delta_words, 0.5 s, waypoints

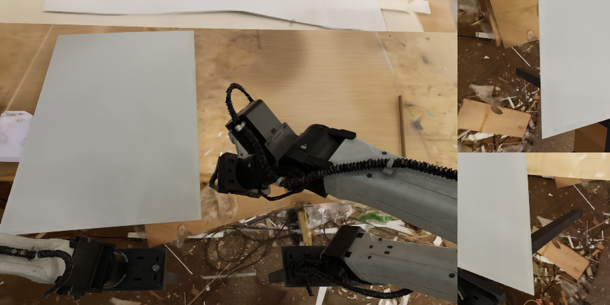R -2 509 192, -52 85 10, 85 52 6, 44. L -515 507 123, 38 89 27, 91 -40 5, 44. Camera 618, 2 89 46, 100 -2 0

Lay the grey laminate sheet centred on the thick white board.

R right 1 up 5 away 2 tipaway 0 open 1 L left 9 up 8 near 1 tipleft 4 close 1
